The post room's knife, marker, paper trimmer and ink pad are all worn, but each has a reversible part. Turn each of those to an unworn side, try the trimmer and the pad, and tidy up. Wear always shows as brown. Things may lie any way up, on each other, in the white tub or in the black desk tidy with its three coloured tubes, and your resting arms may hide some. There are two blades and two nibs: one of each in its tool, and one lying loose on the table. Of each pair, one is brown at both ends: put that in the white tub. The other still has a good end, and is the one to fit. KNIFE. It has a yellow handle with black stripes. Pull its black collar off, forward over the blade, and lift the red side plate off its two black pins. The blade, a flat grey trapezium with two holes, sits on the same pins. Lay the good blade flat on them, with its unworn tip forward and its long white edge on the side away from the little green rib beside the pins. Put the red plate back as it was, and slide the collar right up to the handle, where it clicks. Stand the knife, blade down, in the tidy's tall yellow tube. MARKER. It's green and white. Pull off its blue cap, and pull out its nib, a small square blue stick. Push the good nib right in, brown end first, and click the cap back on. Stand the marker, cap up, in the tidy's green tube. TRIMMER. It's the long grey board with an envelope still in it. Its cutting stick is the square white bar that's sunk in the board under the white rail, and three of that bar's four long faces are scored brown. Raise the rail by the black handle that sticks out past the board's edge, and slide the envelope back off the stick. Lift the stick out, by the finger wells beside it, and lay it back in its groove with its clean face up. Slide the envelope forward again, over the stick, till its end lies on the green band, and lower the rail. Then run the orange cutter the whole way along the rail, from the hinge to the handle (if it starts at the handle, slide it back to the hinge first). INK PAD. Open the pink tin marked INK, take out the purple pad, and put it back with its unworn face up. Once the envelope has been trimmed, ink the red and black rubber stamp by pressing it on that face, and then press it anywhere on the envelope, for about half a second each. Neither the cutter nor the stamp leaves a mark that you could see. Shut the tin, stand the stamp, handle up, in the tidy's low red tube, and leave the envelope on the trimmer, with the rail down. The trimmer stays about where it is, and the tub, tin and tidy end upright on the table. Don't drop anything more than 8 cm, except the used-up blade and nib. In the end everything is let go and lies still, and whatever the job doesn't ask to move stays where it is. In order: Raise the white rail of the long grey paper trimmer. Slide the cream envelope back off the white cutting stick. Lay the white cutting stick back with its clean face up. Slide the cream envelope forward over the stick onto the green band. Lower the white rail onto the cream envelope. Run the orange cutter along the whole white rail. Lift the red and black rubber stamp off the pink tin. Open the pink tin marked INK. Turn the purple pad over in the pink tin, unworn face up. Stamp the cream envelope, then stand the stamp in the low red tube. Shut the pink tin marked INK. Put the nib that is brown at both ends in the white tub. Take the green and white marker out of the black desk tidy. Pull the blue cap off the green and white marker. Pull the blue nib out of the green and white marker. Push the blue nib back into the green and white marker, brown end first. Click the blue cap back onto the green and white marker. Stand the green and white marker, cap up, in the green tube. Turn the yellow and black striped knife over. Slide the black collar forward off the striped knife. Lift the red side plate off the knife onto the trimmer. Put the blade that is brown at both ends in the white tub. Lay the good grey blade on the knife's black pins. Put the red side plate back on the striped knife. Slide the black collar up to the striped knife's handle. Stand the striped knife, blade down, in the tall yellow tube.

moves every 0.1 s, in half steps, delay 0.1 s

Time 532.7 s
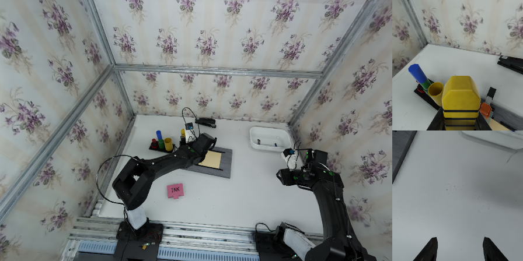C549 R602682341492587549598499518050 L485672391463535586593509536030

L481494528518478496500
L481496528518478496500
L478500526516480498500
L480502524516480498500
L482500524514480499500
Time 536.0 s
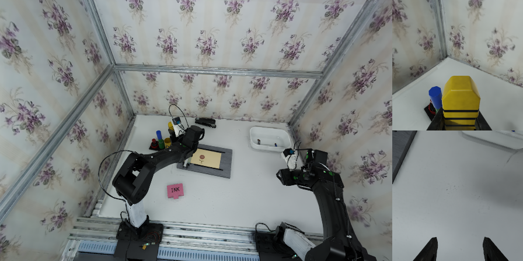C549 R602682341492587549598499518050 L468668401445521581583502556030

L475494533514510499500
L481490528514508499500
L486492525512508497500
L492496523510510499500
L492500523508508499500
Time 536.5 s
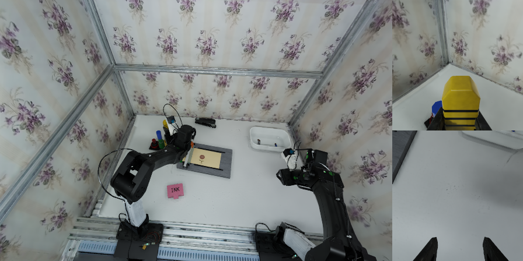C549 R602682341492587549598499518050 L461668404445515582583501555030

L492506521508508499500
L496506520506508499500
L500512520504508500500
L500516520504508500500
L498516518504508500500
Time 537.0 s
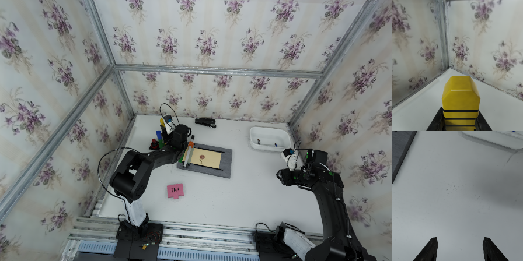C549 R602682341492587549598499518050 L457667407445512583583500555030

L501516514502508500500
L507512513502508498500
L513510511502508498500
L513510511502508498500
L513510511502508498500
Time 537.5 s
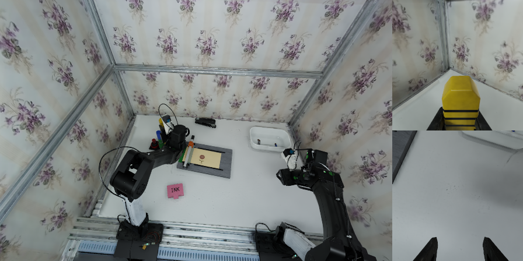C549 R602682341492587549598499518050 L456668407445511583583500555030

L513512511502508498500
L511512509500506498500
L506508503
hold
hold
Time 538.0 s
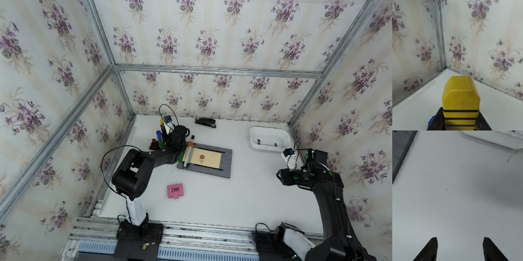C549 R602682341492587549598499518050 L457670409448511585585499553030

L500516500
L500532500
L500548500
L500552500
L500532500
